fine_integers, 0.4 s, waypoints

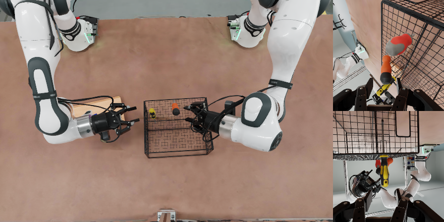R 567 -110 245, -27 96 -7, -96 -27 3, 52. L 566 105 240, -46 -69 -56, 69 12 -71, 52. Camera 858 30 1040, -36 -1 -93, 1 100 -2
56706,-10970,24536,-14560,11354,13887,5191,56636,10522,23967,-14652,-23290,14644,5205

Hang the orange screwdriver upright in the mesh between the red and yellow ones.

56705,-10968,24537,-14584,11355,13866,5158,53776,5931,20151,-14205,-23224,14894,5210
